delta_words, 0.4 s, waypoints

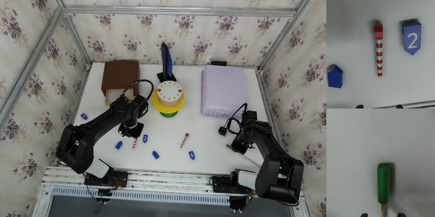R 359 909 298, 0 100 -1, 60 1 80, 26. L -155 856 341, -4 99 -11, 96 1 -29, 28. Camera 950, -1 86 50, 100 1 0

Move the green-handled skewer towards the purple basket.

R left 5 down 29 away 8 tipaway 1 cw 1 close 1 L right 0 close 1
